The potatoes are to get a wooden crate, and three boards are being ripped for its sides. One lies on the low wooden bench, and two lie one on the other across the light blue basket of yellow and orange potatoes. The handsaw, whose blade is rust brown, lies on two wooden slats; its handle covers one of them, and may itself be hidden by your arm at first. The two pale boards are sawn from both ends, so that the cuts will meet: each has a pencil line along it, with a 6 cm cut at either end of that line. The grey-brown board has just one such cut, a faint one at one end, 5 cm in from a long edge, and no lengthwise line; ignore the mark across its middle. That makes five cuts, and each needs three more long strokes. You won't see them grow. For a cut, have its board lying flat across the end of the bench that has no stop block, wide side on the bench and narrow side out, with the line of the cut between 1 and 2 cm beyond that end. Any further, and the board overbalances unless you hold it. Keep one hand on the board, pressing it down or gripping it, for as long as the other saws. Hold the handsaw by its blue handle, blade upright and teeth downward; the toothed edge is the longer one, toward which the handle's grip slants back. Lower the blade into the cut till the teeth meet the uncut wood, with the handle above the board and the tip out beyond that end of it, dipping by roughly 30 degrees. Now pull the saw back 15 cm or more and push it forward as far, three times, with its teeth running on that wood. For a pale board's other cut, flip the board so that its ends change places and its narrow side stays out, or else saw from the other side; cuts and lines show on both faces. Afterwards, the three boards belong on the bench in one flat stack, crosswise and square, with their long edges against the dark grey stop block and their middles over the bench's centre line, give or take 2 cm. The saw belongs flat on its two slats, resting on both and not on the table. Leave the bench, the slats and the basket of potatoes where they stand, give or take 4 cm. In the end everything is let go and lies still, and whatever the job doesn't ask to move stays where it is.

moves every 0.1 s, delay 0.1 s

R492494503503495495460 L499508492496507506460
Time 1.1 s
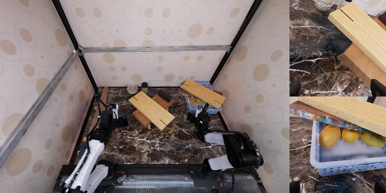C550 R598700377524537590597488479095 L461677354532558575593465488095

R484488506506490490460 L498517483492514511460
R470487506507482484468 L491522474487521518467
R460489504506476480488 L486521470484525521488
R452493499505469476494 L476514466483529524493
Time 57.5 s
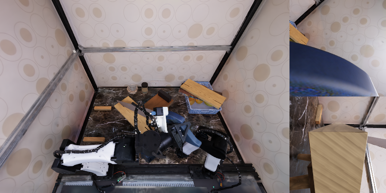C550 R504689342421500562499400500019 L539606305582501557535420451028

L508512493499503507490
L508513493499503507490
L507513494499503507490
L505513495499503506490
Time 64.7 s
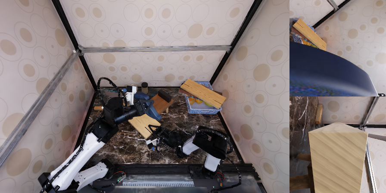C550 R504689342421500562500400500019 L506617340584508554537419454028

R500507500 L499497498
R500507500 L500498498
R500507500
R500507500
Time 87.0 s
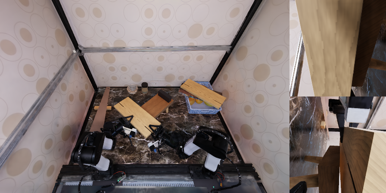C550 R507692338415505553496400502078 L476687359571505571500600492019

R529488470502481503500 L500479503507500500490
R526490475501484502500 L501480504508501500490
R518493483501489502500 L501481504509501500490
R514494489501493502500 L501481504509501500490
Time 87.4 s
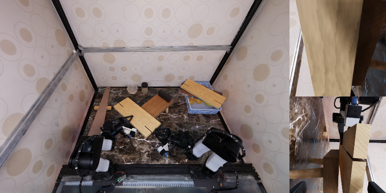C550 R517690332409503541497400502078 L476687359570507571500600491019

R507496493501496501500 L501481504509501501490
R504496496 L502481504509501501490
R502494498 L502481503509501500490
R502494499 L501482502509501500490
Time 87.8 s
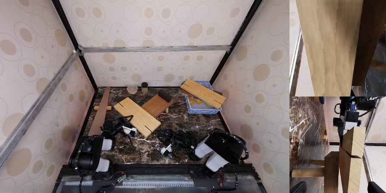C550 R518691330407503537497400502078 L476687359570507571500600490019

R502495500 L500486501501500498490
R502495500 L501490500493501496490
R502497500 L501483499485501492490
R502499500 L501479499478500488490
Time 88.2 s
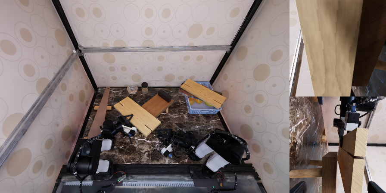C550 R518689330407502537498400501078 L476683359571507570502599487019

L500459500474500480490
L499443502471500475490
L496433505467500468490
L493430508465499464490
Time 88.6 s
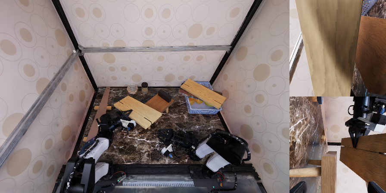C550 R519689330407502537498400501078 L476663360572506569523592468019

L492442508461499462490
L492454508458499460490
L493468507456500460490
L493474506456500459490
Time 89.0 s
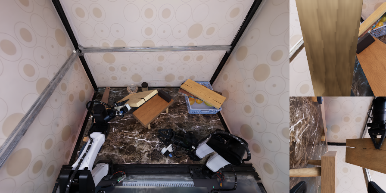C550 R519689330407502537498400501078 L473644363572502570553562443019

L495480506457500459490
L496483506457500459490
L497489506458500459490
L497492505458500459490
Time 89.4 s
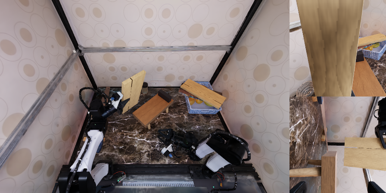C550 R519689330407502537498400501078 L472639364572502569569510428019

L498495504459500459490
L499497503460500459490
L501501502462500460490
L502505500463499460490
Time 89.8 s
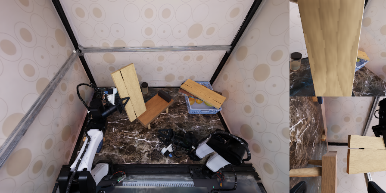C550 R519689330407502537498400501078 L472639365572503569562454437019

L504514498465500460490
L504520496467499460490
L507526493472500462490
L508525491477501463490
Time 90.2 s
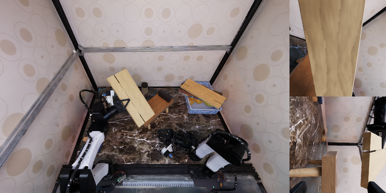C550 R519689330407502537498400501078 L473649364572503569537414466019

L507532491483501468490
L506539492486501473490
L504543496488500480490
L503544498490499485490
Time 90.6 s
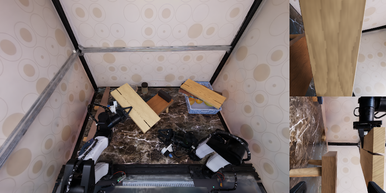C550 R519689330407502537498400501078 L476668361574502568511401492019

L501528499496499489490
L500515500502498492490
L499506499504498495490
L499505499504499497490
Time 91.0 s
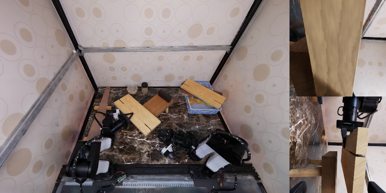C550 R519689330407502537498400501078 L476681361573506569501400507019

L500502498505499499490
L500500497505499500490
L500498496505499500490
L500496496505499500490
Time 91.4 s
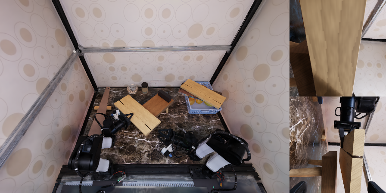C550 R519689330407502537498400501078 L476683361572505569500400507019

L500496497505499500490
L500497497505499500490
L500497497504500500490
L500497499504500501490
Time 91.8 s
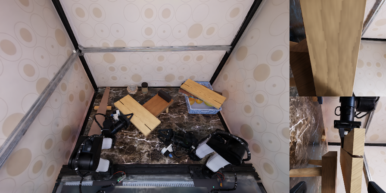C550 R519689330407502537498400501078 L476682361572503569500400505019

L500498500
hold
hold
hold
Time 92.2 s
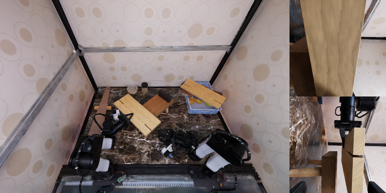C550 R519689330407502537498400501078 L476681361572501569500400502019

hold
hold
L500500499501500500490
L500499499503500499490
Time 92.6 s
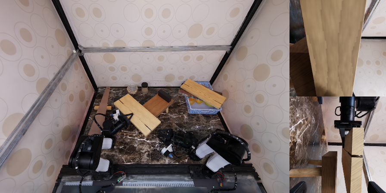C550 R519689330407502537498400501078 L476681361572502569501400501019

L500501499503500499490
L501502500504500499490
L501502499504500499490
L501501499504500499490
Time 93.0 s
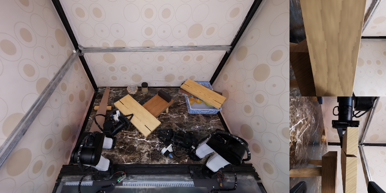C550 R519689330407502537498400501078 L476684360573501569501400500019

R498501508500506500482 L500501499503500499490
R497502517499513500482 L500500499503500499490
R489502523499517499491 L500499499504500499490
R480502526500519499500 L500500499503500499490
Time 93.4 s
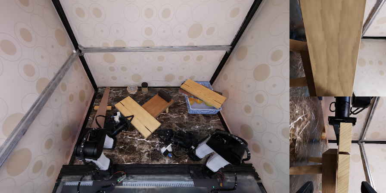C550 R518690332410503543498400501060 L477687360573502569501400503019

R475502526500519499500 L500502499
R476504524499517499500 L500503498500500499490
R482505520499515499500 L500504498
R486503516499512499500 L500504498
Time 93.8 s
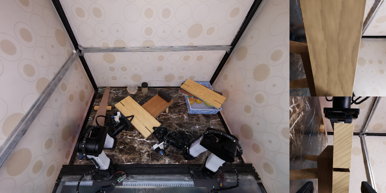C550 R509689337416502555498400501060 L477688360573501569501400501019

R487503512499510499500 L500503498
R487503509499507499500 L500503498
R488503507500506500500 L500503498
R491505506499505499500 L500503498
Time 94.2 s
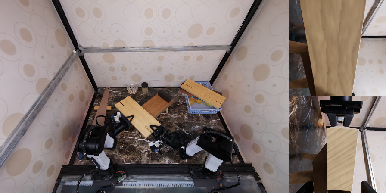C550 R506689340420502560498400501060 L477688361573501569501400501019

R490503504500504500500 L500503498
R489500503 L500503498
R487500502 L500503498
R489500501 L500502498
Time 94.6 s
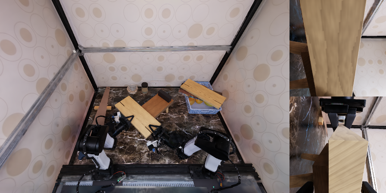C550 R504689340421502562497400501060 L477688360573501569500400500019

R492500501 L500502498
R495502501 L499502499
R496503502 L499502499
R496502501 L499502500
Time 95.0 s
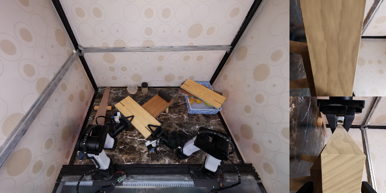C550 R503689341422502562498400501060 L477688360572500569500400500019

R495502501500500500460 L500502499
R496502501500500500460 L500502499
R497501500500500500460 L500502499
R499503500500500500479 L500502500
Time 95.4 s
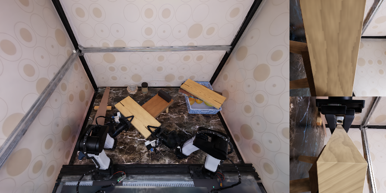C550 R502688341422501562499400500019 L477688360572500569500400500019

R500504499500500499482 L501502500
R500504499500500498482 L501502500
R500504499500500498482 L500502500
R500503499 L500502500
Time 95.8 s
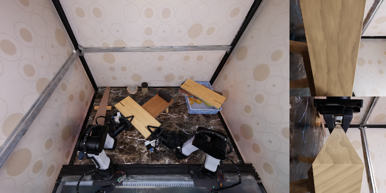C550 R502688341422500563500400501019 L477688360572500569500400500019

R500504499 L501502500
R500503500 L501502500
R500504500 L500502500
R500503500 L500502500
R500503500 L500502500
R500503500 L501502500
R500503500 L500502500
R500503500 L501502500
R500503500 L500502500
R500503500 L500502500
R500503500 L500502500
R500503500 L500502500
R500503500 L501502500498500500540
R500502500 L500502500498500500540
L500502500499500501540
R500501500497500502490 L499505502498499501513
R500501500497500502490 L499506502498498501508
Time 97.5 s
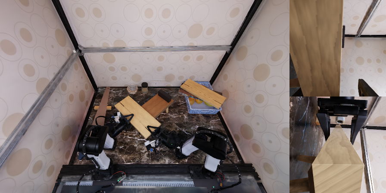C550 R502689341422501563497400498019 L477687360573499568499400500067

R500501500497500502490 L499506502498498501500
R500501500497500502490 L498506502498498501500
R500500500497500502490 L499506502
L499505502
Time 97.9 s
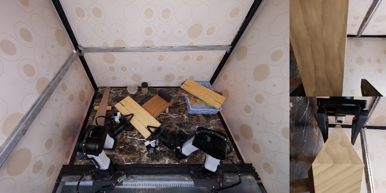C550 R502689341422501563498400499019 L477688360573500568500400501069

L499504501
L500503501
L500502500
hold
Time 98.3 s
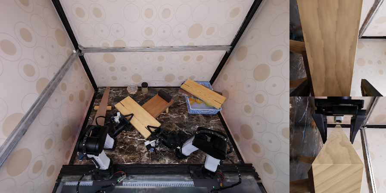C550 R502689341422501563499400500019 L477688360572501569500400501069

hold
hold
L498503489498505500500
L496505478497509501500
L481508475497503503500
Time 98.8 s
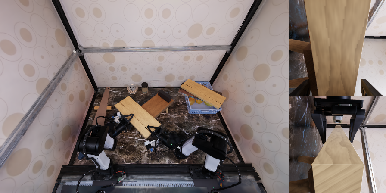C550 R502689341422501563499400500019 L476690358574503567501400504069

L466506477499496505500
L455505494503488512500
L451506509505484518500
L446507521506481525500
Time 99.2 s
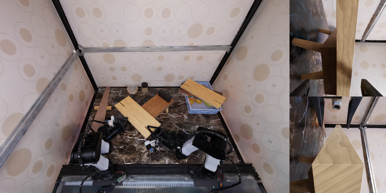C550 R502689341422501563499400500019 L463690355564508576509400502069

L439508529505477529500
L434506529503476534500
L431505525500476537500
L433505517496479540477
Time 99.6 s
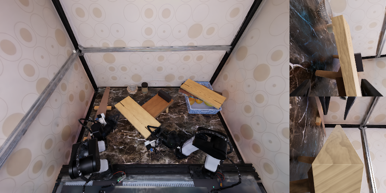C550 R502688341422501563499400500019 L443691364540519590538408502069

L435505511492481542477
L440507502487485542487
L444507496484488543500
L450506488480492542500
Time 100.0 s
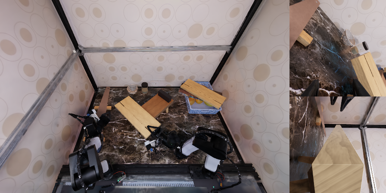C550 R502688341422501563499400500019 L425690368512536593570431517047

L455505483477496542500
L462503476474500540500
L467503471473503539500
L474503466471507537500
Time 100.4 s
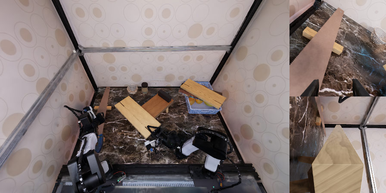C550 R502688341422501563499400500019 L413690364492555583590469530047

L478503463469510535500
L482502461468513533500
L485500459467515531500
L489501456467518528500
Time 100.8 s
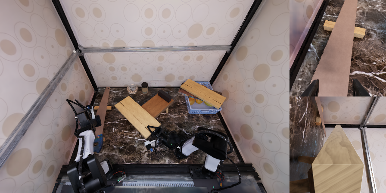C550 R502688341422501563499400500019 L407691355479572566597509521047

L492500455466520526500
L496500455466523523500
L497500455466524521500
L499501456467527518500
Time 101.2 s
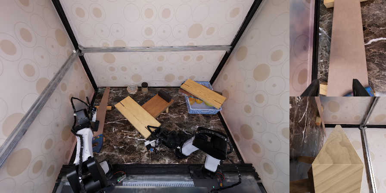C550 R502688341422501563499400500019 L405691344472585545594534493047

L501502456467528515500
L503503457467530512500
L504504458467531509500
L505508459468532506500
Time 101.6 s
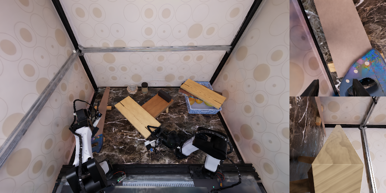C550 R502688341422501563499400500019 L406693333470592526581539455047

L506511460468533503500
L507514462471531499500
L508516465473530497500
L508518466476525494500
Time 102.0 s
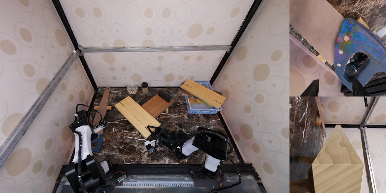C550 R502689341422501563499400500019 L407697324473596508560523423047

L509522467478522492500
L510522468482517491500
L510520471485514491500
L510515476488509492500
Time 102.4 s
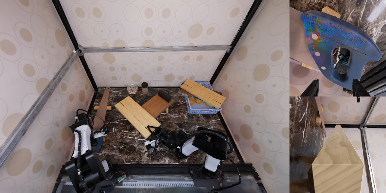C550 R502689341422501563499400500019 L408703317478598497544507410047

L509512479490505493500
L508508483493502494500
L507505485495500495500
L507503488496499496500
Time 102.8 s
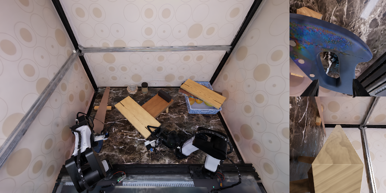C550 R502689341422501563499400500019 L408706315481598492539501408047

L507502489496498496500
L507502489496498496500
L507502489497498496500
L507502490497498497500
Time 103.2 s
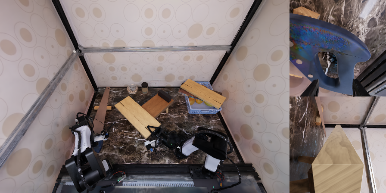C550 R502689341422501563499400500019 L409706314482598491539499408047

L506501493498498497500
L504500497
L502499500
hold
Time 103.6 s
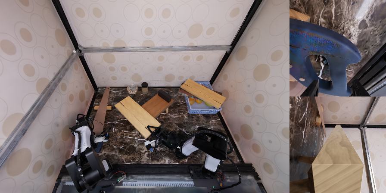C550 R502689341422501563499400500019 L410706312485598488539495408047

hold
hold
hold
L499499501
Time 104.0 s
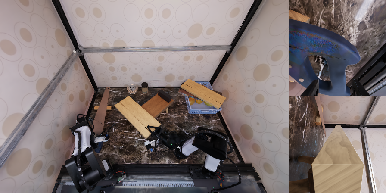C550 R502689341422501563499400500019 L411706312485598488540495409047

hold
hold
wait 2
L496505503502501502500
R500501500501500500490 L494511505503501502500
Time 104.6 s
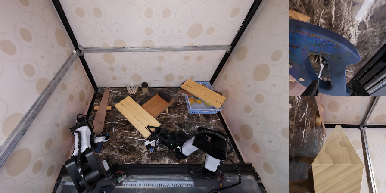C550 R502689341422501563499400500019 L410706312485598489540496409047

R500503500 L494518504503501502500
R500505500 L495522502
R500504500 L495522501
R500504500 L494522502
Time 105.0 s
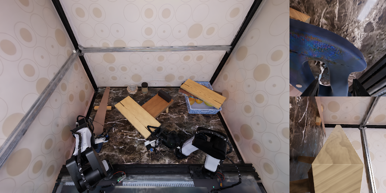C550 R502689341422500563499400500019 L409711312483598491542498409047

R501504500 L495516503501503501500
R501504500 L496515503500503501500
R500504500 L497513502
R501504500 L498514500
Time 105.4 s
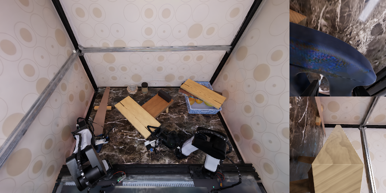C550 R502689341422500563499400500019 L408715312483598492542499409047

R501504500 L498512499
R501504500 L499511497498502499500
R501504500 L500511496498502499500
R501504500 L501512494497502498500
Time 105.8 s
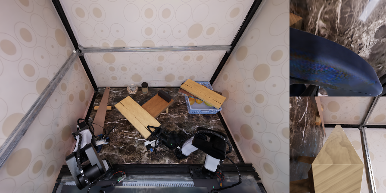C550 R502689341422500563499400500019 L408718312483598491542499409047

R501504500 L502510495497502499500
R501504500 L501507497498502499500
R501504500 L501506498
R501504500 L501505499
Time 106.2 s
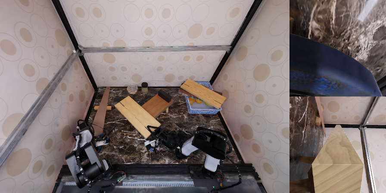C550 R502689341422500563499400500019 L408719311484598490542498409047

R501504500 L501505498
R501504500 L501505498498502499460
R501504500 L501504498498502499460
R501504500 L500502500499502500473
